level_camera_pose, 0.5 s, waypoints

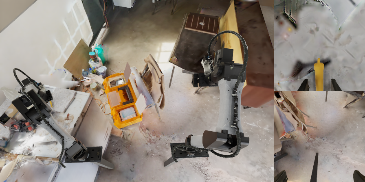R 320 616 429, -1 90 44, 100 -1 3, 93. L -655 904 490, -13 96 23, 87 0 48, 33. Camera 926, -2 85 53, 100 3 0
R580654357499590544600499503093 L336726373487596523587500548033

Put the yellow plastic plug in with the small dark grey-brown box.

L337728372488597521587500549034
